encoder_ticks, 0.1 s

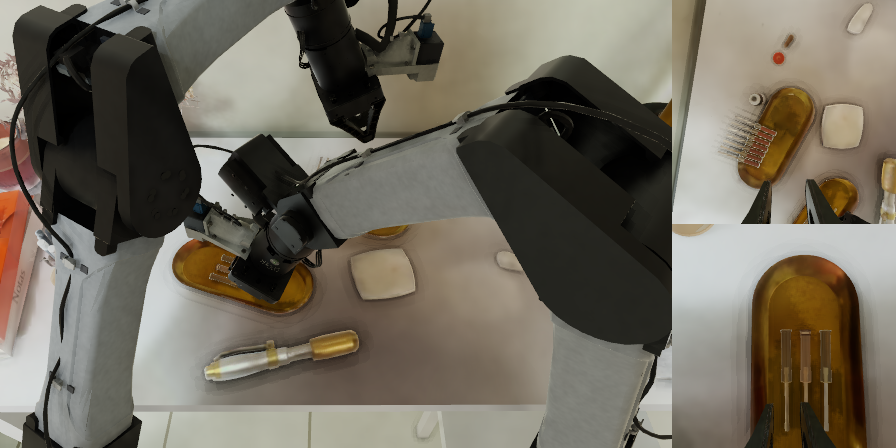R joints 49 107 62 -15 -10 -19, 256 115 37, 17 48 -86, 95 -33 1, 20. L joints -30 124 127 -79 14 45, 384 -38 186, 7 -32 -94, -97 -23 0, 25. Camera -81 -2 573, 62 0 -78, 0 -100 0
2609,3269,2749,1872,1929,1832,20,1710,3464,3495,1145,2207,2560,25

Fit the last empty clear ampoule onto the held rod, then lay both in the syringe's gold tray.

2608,3180,2743,1872,1930,1830,21,1710,3464,3495,1145,2207,2560,26
